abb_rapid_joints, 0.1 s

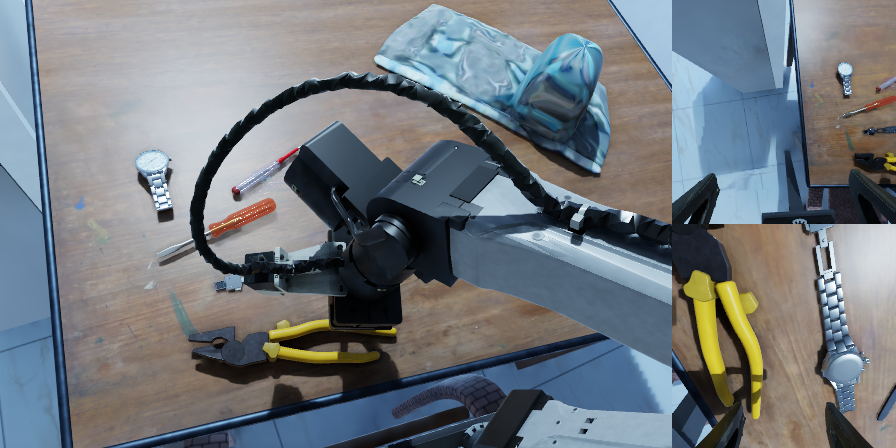R joints 31 79 50 -55 2 -46, 205 -111 69, 10 3 -99, 97 -23 9, 59. L joints 12 77 99 -85 6 11, 273 268 310, 47 -1 -88, -1 -100 0, 93. Camera 65 21 568, 40 -25 -88, -26 -95 15
T_ROB_R: MoveAbsJ [31.2,79.3,49.9,-54.9,1.6,-46.0], vmax, fine, tool0;
T_ROB_R: g_MoveTo 59.3;
T_ROB_L: MoveAbsJ [11.7,76.7,99.1,-84.8,6.0,10.9], vmax, fine, tool0;
T_ROB_L: g_MoveTo 93.2;

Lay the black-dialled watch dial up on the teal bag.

T_ROB_R: MoveAbsJ [0.9,84.2,51.2,-54.8,-19.5,-84.4], vmax, fine, tool0;
T_ROB_R: g_MoveTo 45.2;
